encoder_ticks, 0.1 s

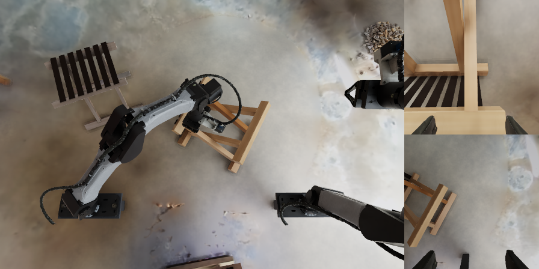R joints -13 76 97 -82 -7 -11, 276 -423 616, 50 1 -87, 0 -100 -1, 65. L joints -49 146 122 -66 2 70, 315 8 287, -3 -3 -100, -88 48 1, 66. Camera 0 -2 1138, 30 -1 -95, 0 -100 1
1902,2909,3153,1113,1971,1925,65,1491,3711,3440,1295,2071,2840,66

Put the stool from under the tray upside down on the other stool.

1902,2909,3153,1113,1971,1925,66,1480,3752,3416,1369,2070,2829,65
